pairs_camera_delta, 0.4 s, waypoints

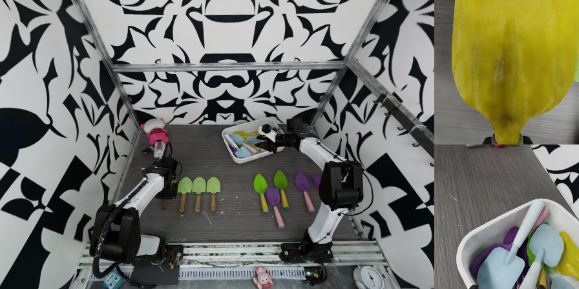R 203 -15 906, -81 3 58, 29 -85 45, 41. L -239 239 860, -19 52 83, 98 12 15, 21. Camera 884, 0 -63 -78

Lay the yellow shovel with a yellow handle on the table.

R: position x=+50 y=-35 z=+63 rotation rx=+19.2 ry=+13.6 rz=-21.6 grip=+1 | L: position x=-5 y=+6 z=+15 rotation rx=+1.1 ry=-1.5 rz=+0.0 grip=-21
